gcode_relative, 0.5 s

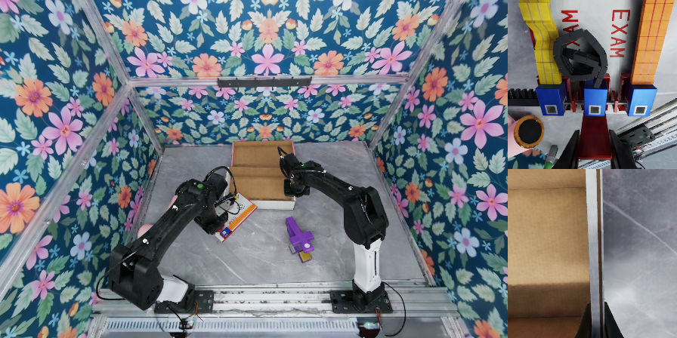R 408 -112 64, 25 -2 -97, -5 -100 1, 10. L 214 216 143, -1 3 -100, -66 -75 -1, 27. Camera -107 50 910, 61 1 -79, 0 -100 -2

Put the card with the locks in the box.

T1 G91 G1 X-21.3 Y29.4 Z0.4 A0.1 B-0.4 C-3.9 S0.0
T2 G91 G1 X11.3 Y23.5 Z1.4 A0.0 B0.0 C-7.3 S0.0
